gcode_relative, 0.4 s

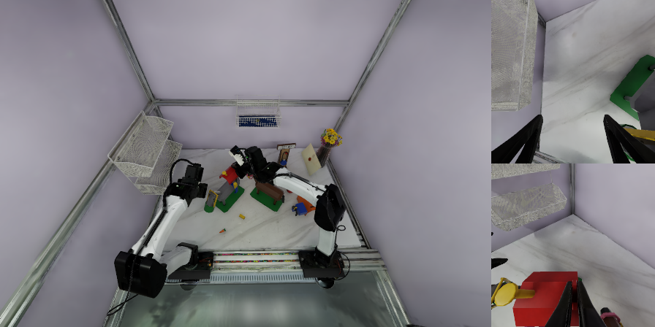R 392 109 245, 53 68 -51, 79 -62 0, 6. L 289 313 202, 56 29 -78, 0 -94 -35, 85. Camera -125 63 892, 63 -2 -77, -1 -100 1

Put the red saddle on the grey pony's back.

T1 G91 G1 X-1.6 Y-0.2 Z-24.0 A0.2 B-0.2 C-0.2 S0.0
T2 G91 G1 X0.0 Y0.0 Z0.0 A0.0 B0.0 C0.0 S84.8
